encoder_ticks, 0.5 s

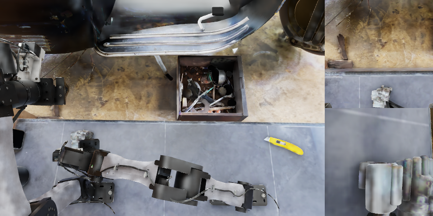R joints 79 136 103 -24 19 -21, 160 285 27, 41 44 -80, 90 -4 44, 15. L joints 12 77 98 -83 6 11, 279 313 307, 46 0 -89, -1 -100 -1, 92. Camera 44 -5 885, 30 1 -95, 2 -100 0
2949,3593,3225,1771,2268,1811,15,2180,2924,3159,1100,2115,2172,92

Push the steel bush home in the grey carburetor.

2950,3609,3254,1756,2269,1817,9,2180,2924,3159,1100,2115,2172,92
